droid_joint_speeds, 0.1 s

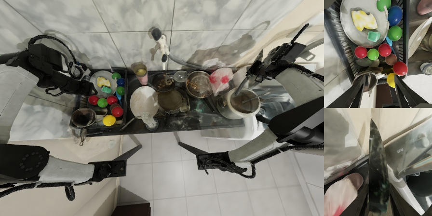R joints -27 127 106 -25 9 4, 517 -601 204, 54 -45 -71, -58 -81 7, 42. L joints 10 114 102 -70 3 19, 410 371 210, 15 -2 -99, -17 -99 0, 63. Camera 172 10 666, 27 -5 -96, -6 -100 3

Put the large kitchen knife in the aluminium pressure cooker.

[0.02, -0.04, -0.15, -0.10, -0.01, 0.15, 1.00, 0.00, 0.00, 0.00, 0.00, 0.00, 0.00, 0.33]
